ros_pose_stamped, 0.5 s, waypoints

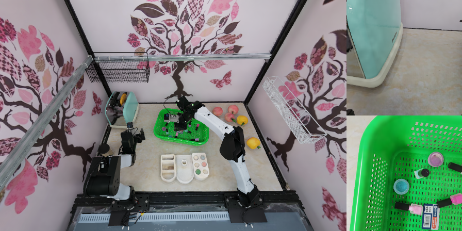R 392 51 152, 11 44 -89, 99 -8 8, 41. L 392 323 118, 94 9 -32, 10 -100 0, 94. Camera -132 65 887, 64 0 -76, -1 -100 -1
right_pose: {position: {x: 0.3915, y: 0.0509, z: 0.1518}, orientation: {x: -0.709, y: -0.665, z: -0.197, w: 0.127}}
right_gripper: {position: 0.0413}
left_pose: {position: {x: 0.3916, y: 0.3225, z: 0.1185}, orientation: {x: -0.812, y: -0.040, z: -0.582, w: 0.027}}
left_gripper: {position: 0.0942}

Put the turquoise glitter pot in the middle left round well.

right_pose: {position: {x: 0.4009, y: 0.0674, z: 0.0689}, orientation: {x: -0.698, y: -0.692, z: -0.130, w: 0.127}}
right_gripper: {position: 0.0417}
left_pose: {position: {x: 0.3916, y: 0.3227, z: 0.1186}, orientation: {x: -0.812, y: -0.040, z: -0.582, w: 0.027}}
